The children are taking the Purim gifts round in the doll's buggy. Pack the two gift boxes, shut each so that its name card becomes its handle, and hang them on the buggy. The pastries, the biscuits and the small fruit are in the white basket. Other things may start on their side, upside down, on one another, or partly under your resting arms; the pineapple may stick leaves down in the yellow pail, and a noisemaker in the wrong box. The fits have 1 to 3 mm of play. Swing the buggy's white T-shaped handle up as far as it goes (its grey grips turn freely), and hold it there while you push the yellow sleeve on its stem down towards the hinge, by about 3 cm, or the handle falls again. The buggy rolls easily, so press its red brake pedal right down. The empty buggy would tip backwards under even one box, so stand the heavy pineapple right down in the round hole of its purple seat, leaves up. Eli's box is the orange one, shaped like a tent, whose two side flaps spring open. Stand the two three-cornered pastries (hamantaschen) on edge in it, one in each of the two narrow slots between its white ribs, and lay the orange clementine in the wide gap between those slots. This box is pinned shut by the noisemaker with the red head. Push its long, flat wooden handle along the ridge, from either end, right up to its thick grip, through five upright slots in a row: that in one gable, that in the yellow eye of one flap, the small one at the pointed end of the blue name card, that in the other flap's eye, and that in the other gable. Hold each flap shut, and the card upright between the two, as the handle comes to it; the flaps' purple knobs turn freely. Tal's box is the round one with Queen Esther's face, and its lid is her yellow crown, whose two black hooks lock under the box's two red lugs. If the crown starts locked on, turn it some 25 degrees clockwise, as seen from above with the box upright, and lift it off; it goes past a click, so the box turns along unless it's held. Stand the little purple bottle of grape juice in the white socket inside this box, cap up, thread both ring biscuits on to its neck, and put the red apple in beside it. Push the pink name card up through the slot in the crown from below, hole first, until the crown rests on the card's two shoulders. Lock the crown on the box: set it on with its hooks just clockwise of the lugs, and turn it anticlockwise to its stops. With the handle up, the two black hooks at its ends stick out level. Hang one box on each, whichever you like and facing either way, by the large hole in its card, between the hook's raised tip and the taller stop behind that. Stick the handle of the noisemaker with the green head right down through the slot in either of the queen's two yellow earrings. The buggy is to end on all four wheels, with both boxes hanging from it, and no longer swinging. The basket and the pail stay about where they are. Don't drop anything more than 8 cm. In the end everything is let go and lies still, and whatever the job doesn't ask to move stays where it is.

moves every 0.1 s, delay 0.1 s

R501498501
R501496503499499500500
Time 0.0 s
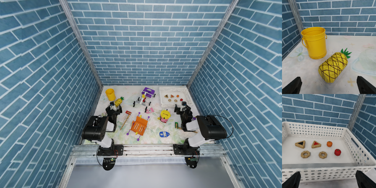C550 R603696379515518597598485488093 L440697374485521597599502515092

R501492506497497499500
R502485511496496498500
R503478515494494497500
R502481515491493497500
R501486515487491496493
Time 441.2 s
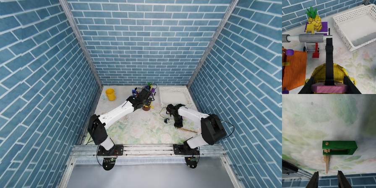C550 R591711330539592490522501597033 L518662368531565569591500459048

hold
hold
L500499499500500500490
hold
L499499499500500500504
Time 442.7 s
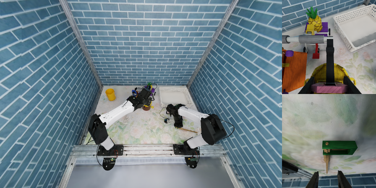C550 R591711330539592490522501597033 L518662369531565569591500459048

L503500504
L501500503500500500490
hold
L500500500499500500504
hold
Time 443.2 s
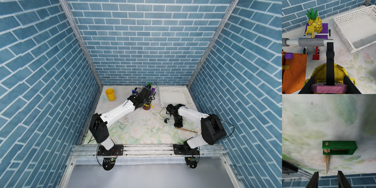C550 R591711330539592490522501597033 L518662371531565569591500459048

hold
L500500499500501500490
hold
L500500499500500500504
hold
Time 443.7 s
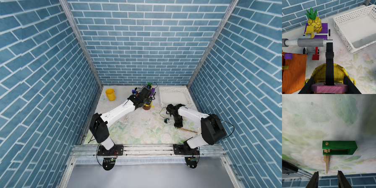C550 R591711330539592490522501597033 L519662371531565569591500459048

hold
L500500499500500500490
hold
L500500499500500500504
hold
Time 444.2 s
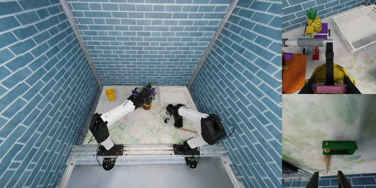C550 R591711330539592490522501597033 L519662371531565569591500459048

L500500499500500500490
hold
L500500500500500500504
hold
hold
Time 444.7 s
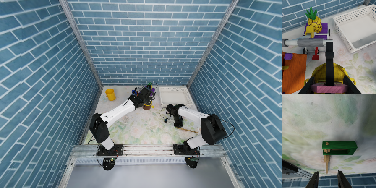C550 R591711330539592490522501597033 L519662371531565569591500459048

L500500500500500500490
L502502500502500499490
L504504501505500498504
L502505499506500497500
L498503497506500498500
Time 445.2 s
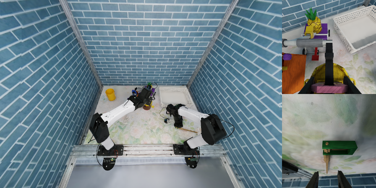C550 R591711330539592490522501597033 L519664371532565569591500459048

L497495494506500497490
L496494492505500498490
L496494492504499499504
L496495492504499499500
L496496492504499499500
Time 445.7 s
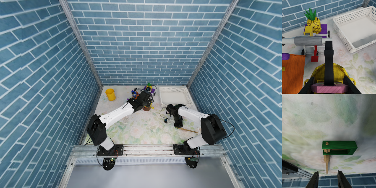C550 R591711330539592490522501597033 L518665369533562571591499458048

L495498492503499499490
L496497495
L497497497502499499504
L498497499
L498498499
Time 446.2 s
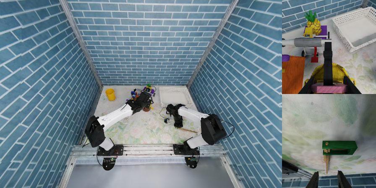C550 R591711330539592490522501597033 L517665367533561572591500458048

L498497499502499499490
L498498499
L498497499502499500504
L499498499
L499498500501499500490
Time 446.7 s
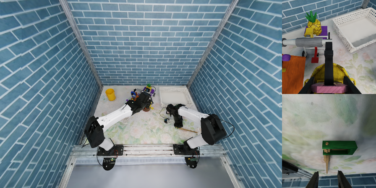C550 R591711330539592490522501597033 L517664367533560573591500459048

hold
L500500500500500500504
hold
hold
L500501500500500500490
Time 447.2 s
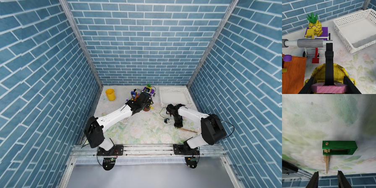C550 R591711330539592490522501597033 L517664367533559574591500459048

L501501504
L502500507500500500504
L502500509
L504501510501500499500
L506501512501500499490
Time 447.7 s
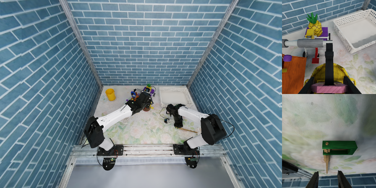C550 R591711330539592490522501597033 L517664367533559574591500459048

L506502512
L506506512501500500504
L505508512
L504506511
L504507509500500500490
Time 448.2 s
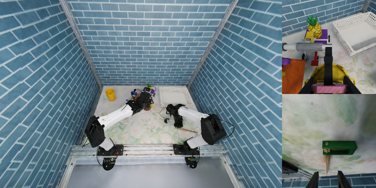C550 R591711330539592490522501597033 L518663368534557575591499459048

L503508508
L502508507499501501504
L502508507
L502509507
L502509505499501502490
